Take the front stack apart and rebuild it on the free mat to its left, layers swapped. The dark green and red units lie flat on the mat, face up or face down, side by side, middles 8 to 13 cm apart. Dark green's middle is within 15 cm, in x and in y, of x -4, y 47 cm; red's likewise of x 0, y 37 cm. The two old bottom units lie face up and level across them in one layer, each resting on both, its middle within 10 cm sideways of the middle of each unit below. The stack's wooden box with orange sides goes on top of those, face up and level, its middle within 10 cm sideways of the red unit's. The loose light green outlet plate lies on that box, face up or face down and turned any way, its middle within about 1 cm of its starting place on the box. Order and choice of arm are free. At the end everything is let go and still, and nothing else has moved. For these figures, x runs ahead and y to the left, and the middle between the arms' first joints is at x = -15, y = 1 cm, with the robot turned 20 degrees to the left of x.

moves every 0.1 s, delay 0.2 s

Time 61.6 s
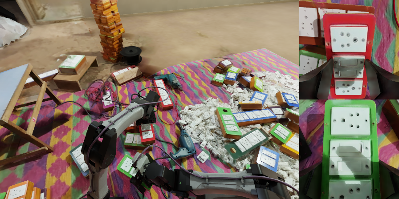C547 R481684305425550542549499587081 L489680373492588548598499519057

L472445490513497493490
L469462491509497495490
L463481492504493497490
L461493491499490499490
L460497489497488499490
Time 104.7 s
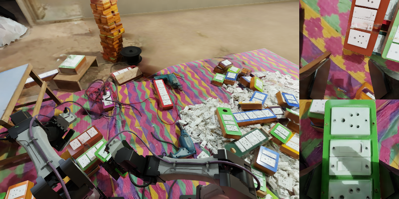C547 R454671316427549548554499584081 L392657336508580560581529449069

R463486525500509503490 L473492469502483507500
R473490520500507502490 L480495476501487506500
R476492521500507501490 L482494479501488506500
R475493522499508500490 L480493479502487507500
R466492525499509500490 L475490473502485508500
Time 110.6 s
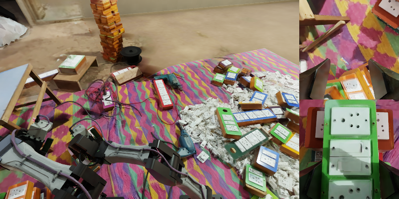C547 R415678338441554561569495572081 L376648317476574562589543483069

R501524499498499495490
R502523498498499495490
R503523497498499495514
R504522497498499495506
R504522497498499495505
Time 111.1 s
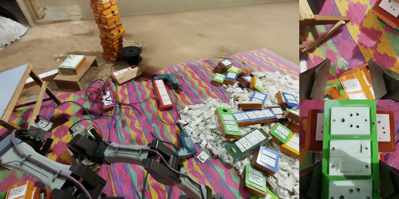C547 R414679338441553561570495571081 L376648317476574562589543483069

R504519497498499495500
R504519497498499496500
R504519497498499496500
R504509497499499497500
R504499497499499499500
R505479496500499503500
R506459496501499507500
R508439494503499510500
R511420493504499514500
R523427488503499512500
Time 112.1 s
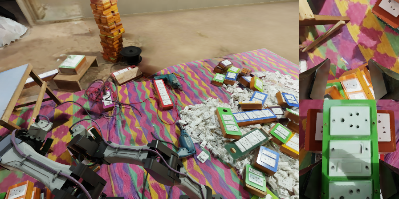C547 R414678338441552561570496571086 L376648317476574562589543483069

R535445485502499509500
R541469482501499504500
R543489480
R543496479
R544497477
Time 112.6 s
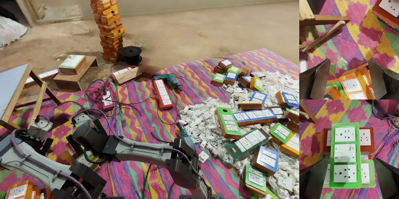C547 R423654336435541564571503571086 L376648317476574562589543483069

R544492476
R544489476
R544490476
R531495482
R528499484
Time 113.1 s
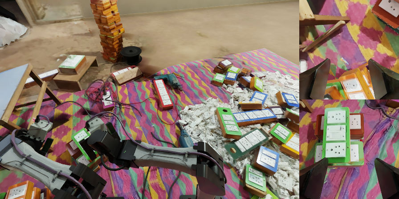C547 R439651329435541564571502571086 L376648317476574562589543483069

R527504485
R530508483499498497500
R528505484499498498500
R525505485499498498500
R521510487498498496500
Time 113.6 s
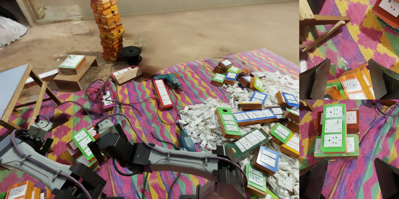C547 R448647325434539564571504571086 L376648317476574562589543483069

R519513488498498495500
R519515488498498495500
R521515487498498494500
R522513487499498495500
R521512488499498495500
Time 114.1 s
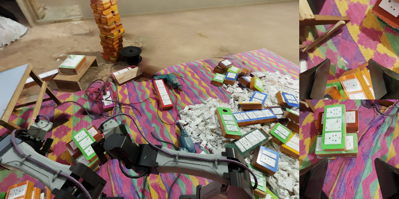C547 R452645324433537564571505571086 L376648317476574562589543483069

R519514489499498495500
R516515490498498495500
R514517491498498494500
R513517491498498494500
R512516491498498494500
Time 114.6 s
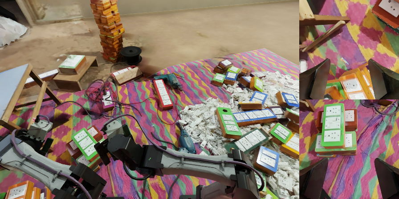C547 R454644323433537564571505571086 L376648317476574562589543483069

R512515491498498495500
R512515491499498495500
R512515491499498495500
R512515491499498495500
R512514491499498495500
R512514492499498495500
R511514492499498495500
R512514492499498495500
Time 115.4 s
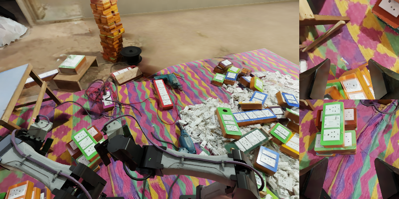C547 R455645322434538565571505570086 L376648317476574562589543483069

R512514492499498495500
R511514492498498495500
R511514492498498495500
R511514491498497495500
R511514492499497495500
R511514492499497495500
R511514492499497495500
R511514492499497495500
R511514492499497495500
R509511492499497496500
R505507493499498497500
R502504495
R500504496
R500503497
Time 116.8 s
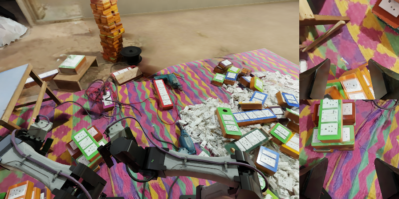C547 R457647321434540564571503571086 L376648317476574562589543483069

R500503497
R500503497
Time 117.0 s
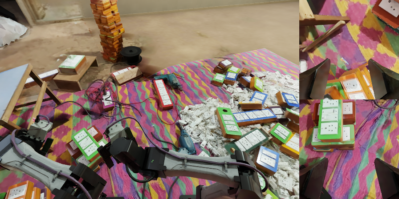C547 R457647321434540564571503571086 L376648317476574562589543483069

done
